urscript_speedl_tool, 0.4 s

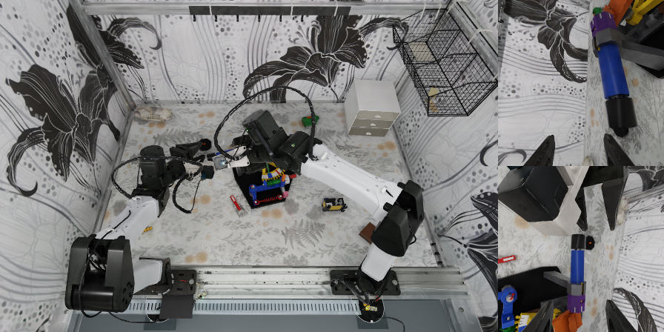R -40 653 436, -58 70 42, -22 -63 75, 50. L -161 710 485, 55 30 78, 5 92 -40, 44. Camera 903, -1 86 52, 100 1 0

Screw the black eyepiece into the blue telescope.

speedl(in_tool([0.000, 0.000, 0.000, 0.00, 0.00, 0.00]), a=5) # right
rq_move(115) # right
speedl(in_tool([-0.017, -0.002, -0.005, -0.76, 0.22, -0.76]), a=5) # left
rq_move(115) # left
